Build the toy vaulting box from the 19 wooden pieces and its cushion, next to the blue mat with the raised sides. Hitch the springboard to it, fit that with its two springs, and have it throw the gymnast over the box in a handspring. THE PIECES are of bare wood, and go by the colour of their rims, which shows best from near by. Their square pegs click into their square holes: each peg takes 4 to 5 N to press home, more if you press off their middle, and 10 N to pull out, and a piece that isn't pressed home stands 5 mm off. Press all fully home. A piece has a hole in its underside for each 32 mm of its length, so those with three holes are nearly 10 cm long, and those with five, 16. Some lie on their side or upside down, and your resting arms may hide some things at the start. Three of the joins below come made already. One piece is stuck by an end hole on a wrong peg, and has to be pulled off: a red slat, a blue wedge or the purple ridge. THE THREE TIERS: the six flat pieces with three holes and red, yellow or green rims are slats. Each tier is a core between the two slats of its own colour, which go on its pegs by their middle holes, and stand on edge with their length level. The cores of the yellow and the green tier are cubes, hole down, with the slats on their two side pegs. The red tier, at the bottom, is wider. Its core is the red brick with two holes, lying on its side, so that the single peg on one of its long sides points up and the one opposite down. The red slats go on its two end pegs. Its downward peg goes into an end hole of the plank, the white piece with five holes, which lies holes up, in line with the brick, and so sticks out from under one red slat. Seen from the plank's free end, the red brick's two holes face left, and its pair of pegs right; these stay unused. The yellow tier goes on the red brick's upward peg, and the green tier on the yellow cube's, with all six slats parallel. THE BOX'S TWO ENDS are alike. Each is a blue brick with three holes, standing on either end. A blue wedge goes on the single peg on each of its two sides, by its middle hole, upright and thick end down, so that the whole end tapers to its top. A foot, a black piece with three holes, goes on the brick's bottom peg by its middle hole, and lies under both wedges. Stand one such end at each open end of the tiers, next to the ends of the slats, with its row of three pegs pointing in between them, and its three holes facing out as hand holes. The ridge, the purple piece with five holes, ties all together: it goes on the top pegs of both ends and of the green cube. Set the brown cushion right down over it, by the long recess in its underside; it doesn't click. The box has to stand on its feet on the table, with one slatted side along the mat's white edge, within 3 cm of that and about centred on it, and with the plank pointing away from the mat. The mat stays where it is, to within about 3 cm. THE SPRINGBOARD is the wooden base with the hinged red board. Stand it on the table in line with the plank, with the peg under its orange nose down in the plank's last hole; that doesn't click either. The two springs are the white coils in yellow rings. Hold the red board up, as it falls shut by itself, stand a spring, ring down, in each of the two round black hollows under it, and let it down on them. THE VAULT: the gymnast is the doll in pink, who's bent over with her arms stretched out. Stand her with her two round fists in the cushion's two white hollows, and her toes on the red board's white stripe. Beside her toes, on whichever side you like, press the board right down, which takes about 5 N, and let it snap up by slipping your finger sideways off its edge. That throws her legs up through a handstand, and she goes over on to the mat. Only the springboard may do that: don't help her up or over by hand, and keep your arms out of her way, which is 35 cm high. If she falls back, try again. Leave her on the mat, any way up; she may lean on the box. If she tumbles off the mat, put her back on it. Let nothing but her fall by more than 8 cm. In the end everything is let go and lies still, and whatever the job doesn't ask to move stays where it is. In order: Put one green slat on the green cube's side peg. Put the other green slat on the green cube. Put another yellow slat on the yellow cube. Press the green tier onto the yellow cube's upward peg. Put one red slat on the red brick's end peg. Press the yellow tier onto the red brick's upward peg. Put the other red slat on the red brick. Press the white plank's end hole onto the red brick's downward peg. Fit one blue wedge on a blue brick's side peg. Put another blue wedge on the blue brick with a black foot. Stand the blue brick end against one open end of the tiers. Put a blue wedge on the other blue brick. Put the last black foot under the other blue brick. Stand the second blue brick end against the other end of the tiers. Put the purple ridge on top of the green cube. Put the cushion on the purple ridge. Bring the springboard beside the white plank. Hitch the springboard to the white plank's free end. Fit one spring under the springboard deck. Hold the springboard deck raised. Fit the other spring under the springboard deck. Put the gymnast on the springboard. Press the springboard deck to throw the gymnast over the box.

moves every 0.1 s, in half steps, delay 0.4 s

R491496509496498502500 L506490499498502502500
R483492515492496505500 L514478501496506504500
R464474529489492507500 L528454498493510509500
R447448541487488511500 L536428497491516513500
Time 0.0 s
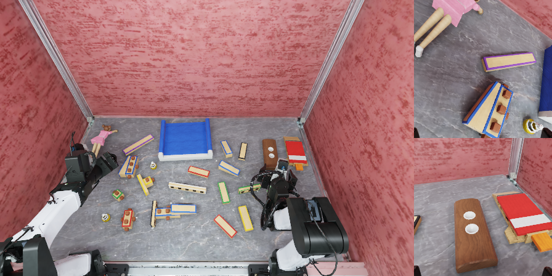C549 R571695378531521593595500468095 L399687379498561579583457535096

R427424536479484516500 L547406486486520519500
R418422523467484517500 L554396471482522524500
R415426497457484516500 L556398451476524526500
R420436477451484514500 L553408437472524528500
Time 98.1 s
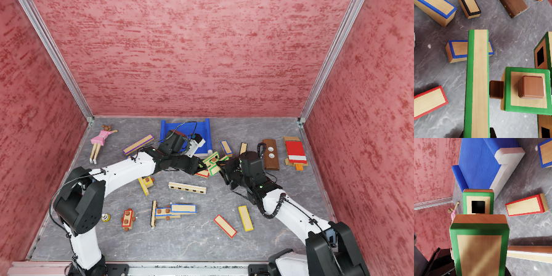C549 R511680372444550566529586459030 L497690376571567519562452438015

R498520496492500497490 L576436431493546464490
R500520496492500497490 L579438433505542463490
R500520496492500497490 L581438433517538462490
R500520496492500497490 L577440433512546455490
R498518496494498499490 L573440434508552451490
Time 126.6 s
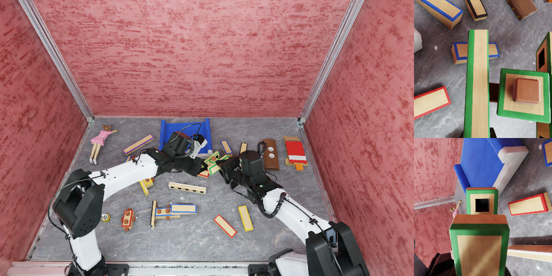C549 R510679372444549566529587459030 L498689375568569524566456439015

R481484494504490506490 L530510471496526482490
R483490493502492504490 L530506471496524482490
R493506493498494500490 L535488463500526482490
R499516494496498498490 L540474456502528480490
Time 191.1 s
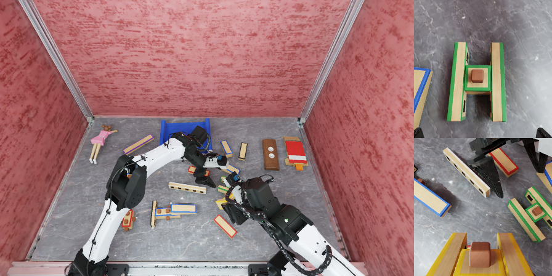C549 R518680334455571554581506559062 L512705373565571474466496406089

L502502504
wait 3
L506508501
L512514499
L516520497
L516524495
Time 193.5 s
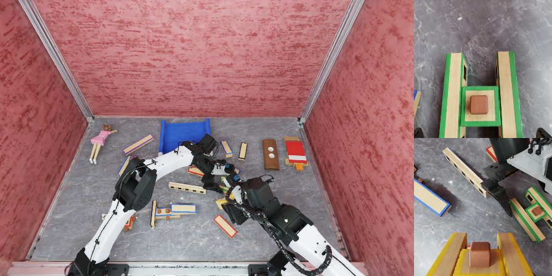C549 R518680334455571554581506559062 L520714371565571475463501407089

L498510498
L496510498
L496510498
L498508498
L496508498
L496508498
L498508498
L498508498
L498508498
L496508498
L496508498
L498508498
L498508498
L498508498
L498508498
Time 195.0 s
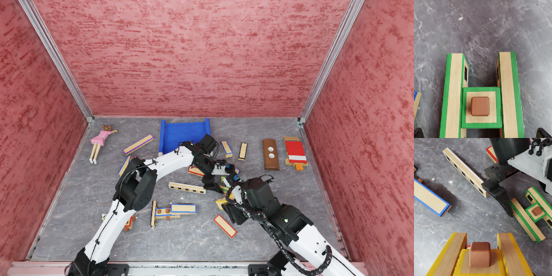C549 R518680334455571554581506559062 L520714371565571475464500407089

L498506498
L498506498
L498506498
L498504498
L498504498
L498504498
L498504498
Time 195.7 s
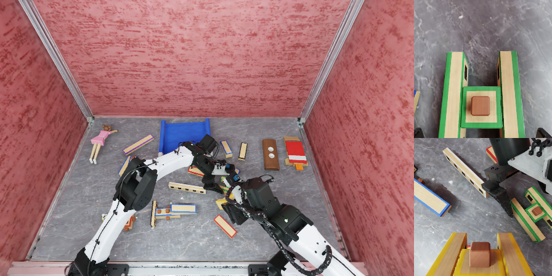C549 R518680334455571554581506559062 L520715371565572475465499406089

L498504498
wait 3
L500500500500500500460
L500498500500500500460
L500498500500500500460
L500498500500500500460
L500498500500500500460
L500498500500500500460
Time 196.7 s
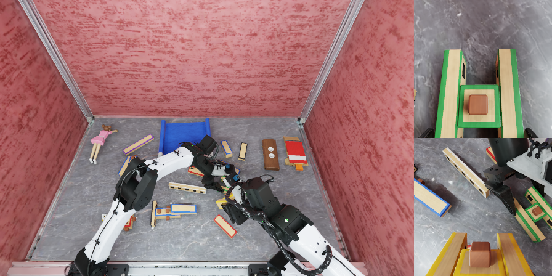C549 R518680334455571554581506559062 L520715371565572475465499406062

hold
hold
hold
hold
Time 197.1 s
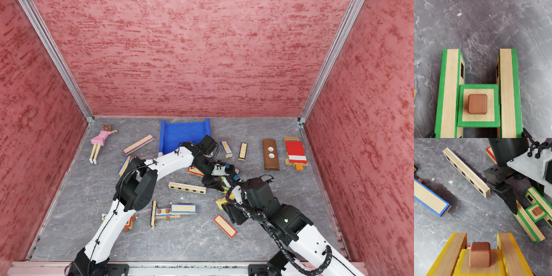C549 R518680334455571554581506559062 L520715371565572475465499406062

L500484500
L500470500
L498442500
L498412502502500496490
L502416504503500494490
R500498500500496500490 L496400502505500490490
R502498500500494498490 L492380499507498485490
R502498500500490498490 L490352501510498479490
R500500498498492498490 L492358505512498479490
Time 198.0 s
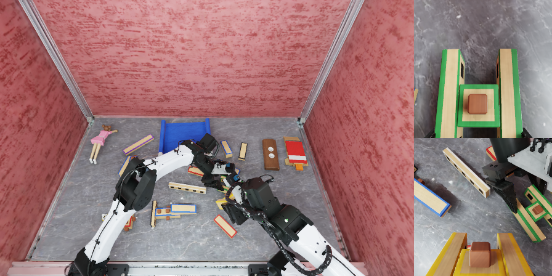C549 R518680334455571554581506559062 L520712371563573474465496406062

R500500496498486498490 L484360501512496477490
R499498494498480498490 L476372496508496475490
R501496494500476498490 L471372490508496473490
R497498490500478500490 L484382495508498473490
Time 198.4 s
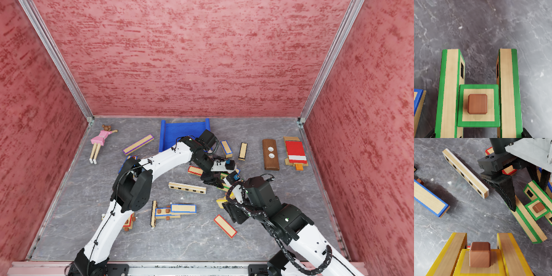C549 R519679335455571554580504560062 L519701371566572476466500406062

R495496488500472500490 L483372493511498469490
R497492488502468502490 L479368488513500467490
R499488490504464502490 L468364481513498465490
R495490486502468502490 L479376488513500467490
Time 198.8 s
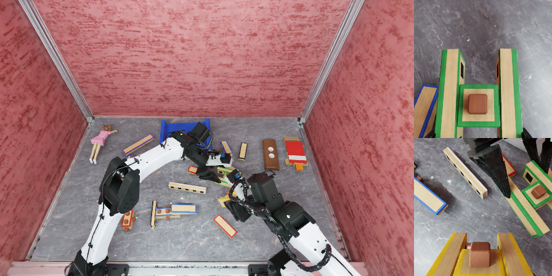C549 R520678336453571552576503565062 L514691370569569480470503405062

R489488485504466504490 L477374484517500464490
R489486485506464505490 L472376476517502464490
R491482489511464507490 L461378467517500462490
R491486487507468507490 L472386476517502466490
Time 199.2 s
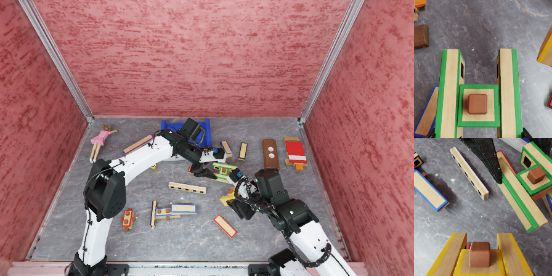C549 R522676337448570549569500572062 L509680368575564484473508404062

R485484487509468509490 L470384474519502464490
R483482487511466509490 L467386467521504464490
R483478491515466511490 L454390456521502464490
R483482491511472511490 L465398465519504466490
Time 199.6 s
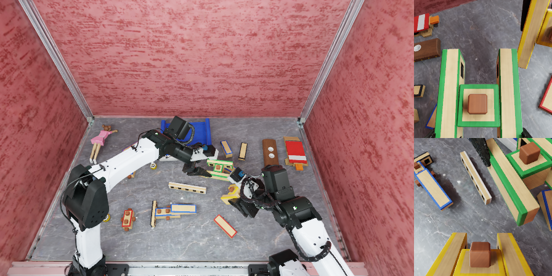C549 R523674337442567547560496580062 L503670365581558489477515404062

R481480494513472511490 L465396463523504464490
R480476496517470513490 L462404455523504464490
R478472502521470512490 L449410444523504466490
R480474502517474513490 L464412455522506470490
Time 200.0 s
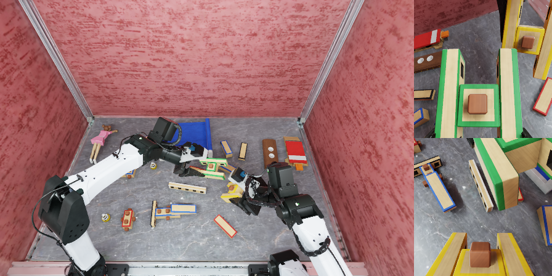C549 R523672338436563544551492586062 L497662360586550494480522404062

R478474502519474512490 L464412453525506466490
R476472504521474512490 L459426443527506466490
R474470506523472512490 L446440430527506466490
R478476504519476510490 L459434447526506470490
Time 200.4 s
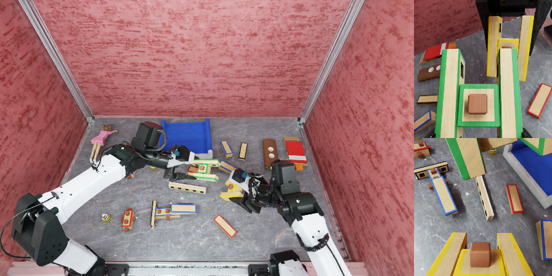C549 R522670339430558542542486590062 L490655353591542498484529406062

R473472508525472512490 L468440455529508469490
R465470509531468513490 L472458456531508469490
R451468512535462515490 L481482465524506474490
R443468513539460515490 L494480482522506478490
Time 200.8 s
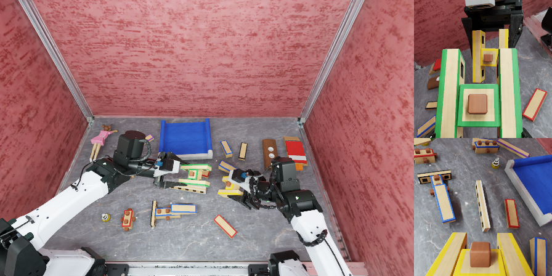C549 R520667341425552540534478592062 L483651345595532501488537408062

R430472506539458515490 L504462496523506482490
R424474501542458517490 L504460498519506484490
R441482495529468514490 L502464496515506487490
R449492490523472512490 L501470494511506489490
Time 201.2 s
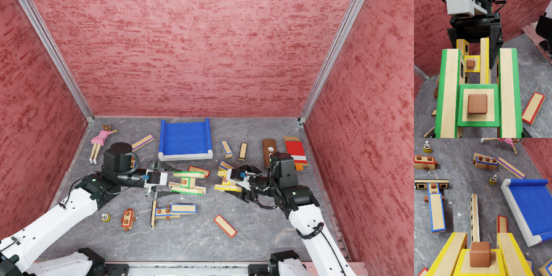C549 R516664344418544538523465591062 L479653340597525502491543410062

R453498488519474510490 L499474492509506491490
R450504484517474511490 L499476492509506493490
R458508483513478509490 L499478492509504493490
R467508485511482507490 L499478494509504493490
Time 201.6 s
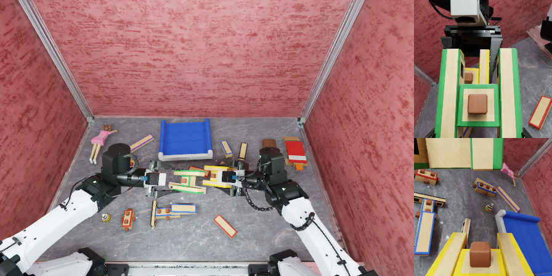C549 R507660347411533532512449585062 L480651341598521503492548412062

R473508484509482507490 L499478494509504493490
R475512484506484505490 L499478494509504493490
R476514482504484506490 L499478494509504493490
R480516482502486504490 L499478494509504493490
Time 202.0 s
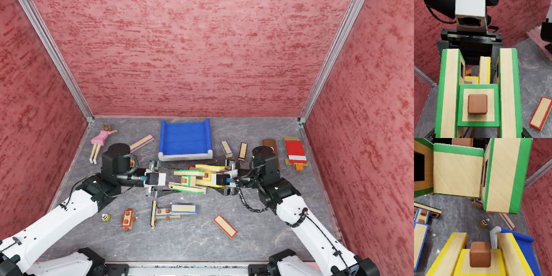C549 R500658346408527527506441581062 L480650341598521502492548412062

R480516482500486504490 L499478494507504493490
R482518481500486504490 L499482494507504493490
R486520481498488502490 L497486494506502496490
R490520483496490502490 L498488496
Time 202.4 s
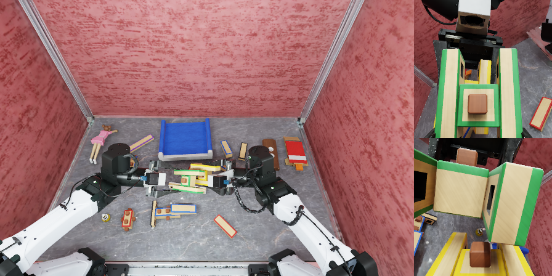C549 R497657346406524524504436577062 L480650341598520502492548413062

R494522482494492501490 L498492496
R495522484494492501490 L498492496
R494524482492492501490 L498492496
R497524484492492501490 L498492496
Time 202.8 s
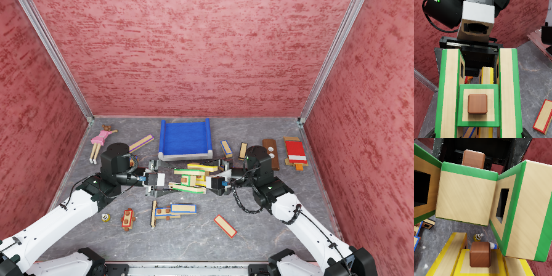C549 R495657346405522523503434575062 L480649340598519501492550414062

R497526484492492501490 L498492496
R497526484492492499490 L498494496
R497526484492492499490 L498494496
R497526484492494499490
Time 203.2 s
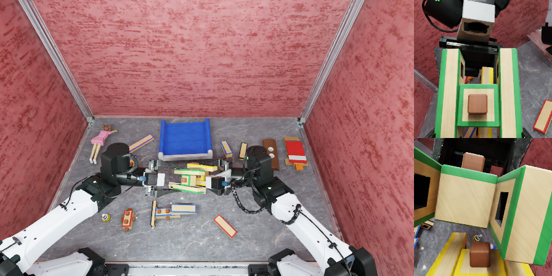C549 R495656346405522523503434575063 L480649340598518501492551414062

R497526484492494499490
R497524484492494499490
R497524484492494499490
R497526484492494499490
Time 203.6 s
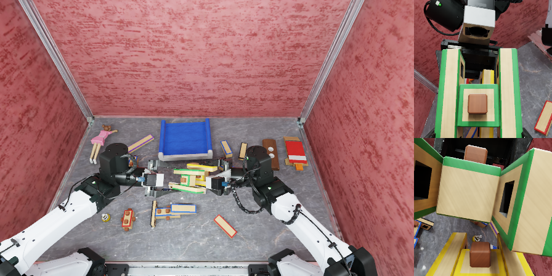C549 R495657346405521522503434575063 L480648340598518501492552415062

R497526484492494499490
R499524486492494499490
R499524486492494499490
R499524486492494499490
R499524486492494499490
R499524486492494499490
R499524486492494501490
R499522488492494501490
R499520488492496501490
R497516490494496501490
R497514490494496501490
R499514490494496501490
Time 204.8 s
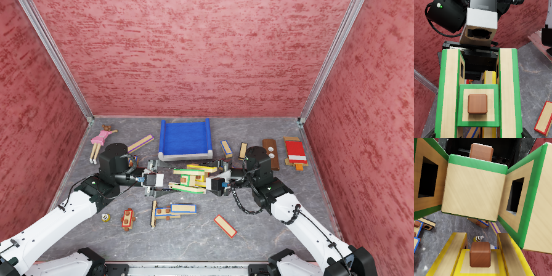C549 R495658345405522521502434575063 L480647340598518501492552415062

R499514490494496501490
R497514490494496501490
R497514490494496501490
R499514490494496501490
R499514490494496501490
R497514490494496501490
R497514490494496501490
R499514490494496501490
R499514490494496501490
R497514490494496501490
R497514490494496501490
R499514490494496501490
R499514490494496501490
R497514490494496501490
R497514490494496501490
R499514490494496501490
R499514490494496501490
R497514490494496501490
R497514490494496501490
R499514490494496501490
R499514490494496501490
R497514490494496501490
R497514490494496501490
R499514490494496501490
R499514490494496501490
R497514490494496501490
R497514490494496501490
R499514490494496501490
R497514490494496501490
R497514490494496501490
R497514490494496501490
R499514490494496501490
R499514490494496501490
R497512492494496501490
R497510492494496501490
R497510492494496501490
R497510492 L503504506500500502490
R497510494 L505506510498498504490
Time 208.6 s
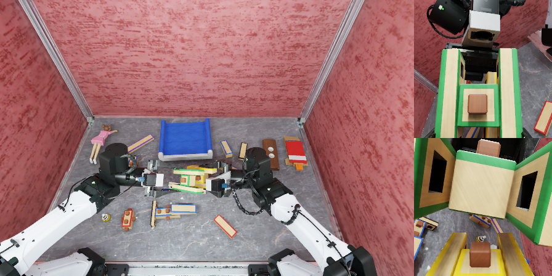C549 R495658345405522521501435576063 L480648340598518501492551415062

R497510494 L507508513499496508490
R499510494 L510510519501496510490
R499508492 L510504519503496508490
R499508492 L508498519506496505490
R499508494 L508496517506496505490
R499508492 L507494515508496503490
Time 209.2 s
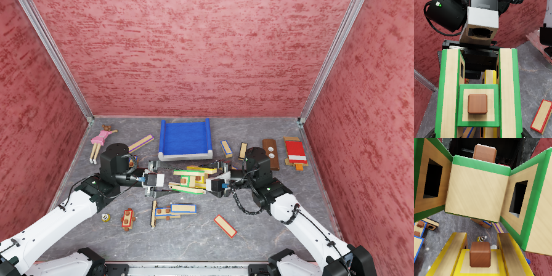C549 R495659345405522520501435576063 L480650340598520501491548413062

R499508494 L507492515508496501490
R499508494 L507492513506496501490
R499508494 L507492513506496501490
R499508494 L507492511506496501490
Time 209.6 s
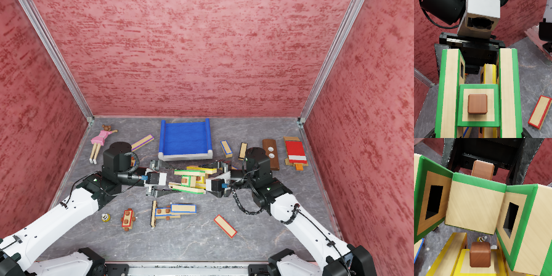C549 R495659345405522520501435576063 L480651341597523501490548413062

R499508494 L505492514508496501490
R499508494 L505490512508496501490
R500506496 L507490511508498501490
R500504498 L507490511506498499490
L507490511508498499490
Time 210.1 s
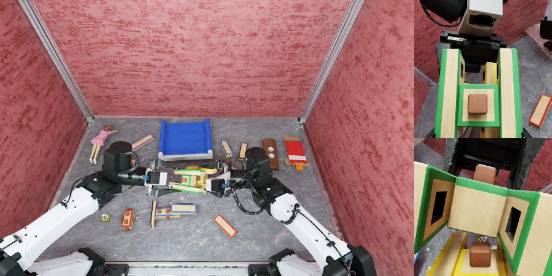C549 R495659344404522519500435576063 L480651341597523502490548413062

L507488511508498499490
L507488511508498499490
L507490511508498499490
L507488511508498499490
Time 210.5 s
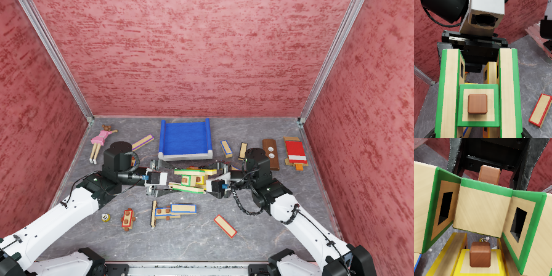C549 R495659344404522518500436577063 L480651341597523502490548413062

L507490511508498499490
L507490511508498499490
L507488511508498499490
L507488511508498499490
L507490511508498499490
L507488509508498499490
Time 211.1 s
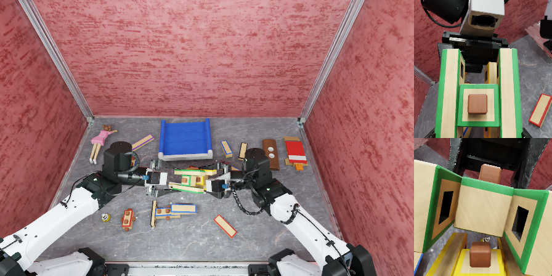C549 R495660344404522518500437577063 L480651341597523502490548413062

L507490509508498499490
L507490511508498499490
L507488511508498499490
L507488511508498499490
L507490509508498499490
L507488509508498499490
L507488511508498499490
L507488511508498499490
L507490511508498499490
L507488509508498499490
L507488511508498499490
L507488511508498499490
L507488511508498499490
L507488509508498499490
L507490509508498499490
L507490511506498499490
L507490511506498499490
L507490509506498499490
L505488510508498499490
L505488510508498499490
L505488510508498499490
L505488510508498499490
L505488508506498499490
L505492508
L504494506
L504496506
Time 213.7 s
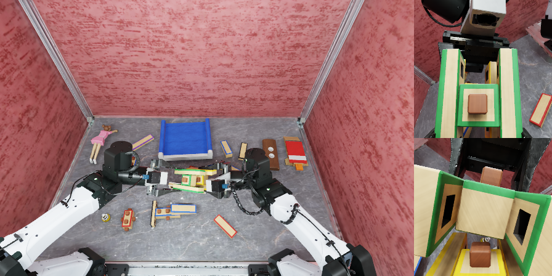C549 R495660344404522518500437577063 L480651342597523502491548413062

L507498507
L511498511506498499490
R500498498 L513502513506498499490
R498496498 L515504515506498499490
R495486490504494504490 L510512521504494504490
R490476483506490505490 L504520528503488506490
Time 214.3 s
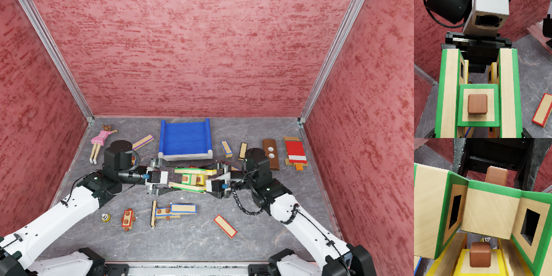C549 R495660344404522518500437577063 L481651343597524503491548413062

R490478483506490505490 L510514521503490506490
R490480483506490505490 L515508517502494504490
R489480483506490505490 L521504510504496502490
R489482483506490505490 L523500506
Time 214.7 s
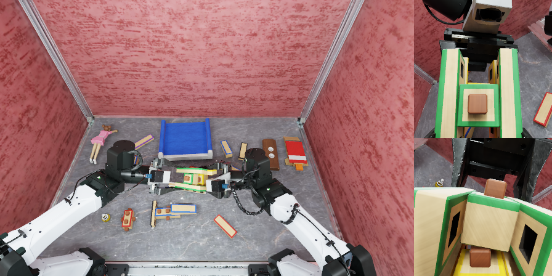C549 R495660344404522519500437577063 L482652343597524503491549413062

R489482483506490505490 L518502504502498500490
R489482485506492505490 L513502507
R489484487504492504490 L511500507500498500490
R489486487504492504490 L510498505
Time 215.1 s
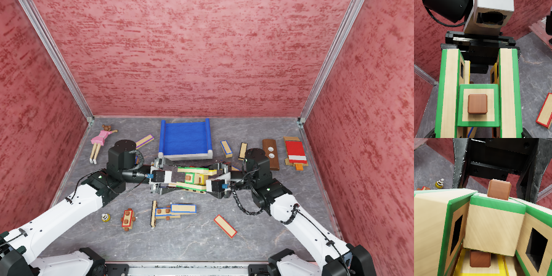C549 R495660344404523518500437578063 L484651343597523503490551415062

R491480491506494505490 L510508499498500500490
R492474495508496505490 L511518491494502503490
R492468497513496507490 L511530483492502505490
R492462501515498507490 L508540475489504507490
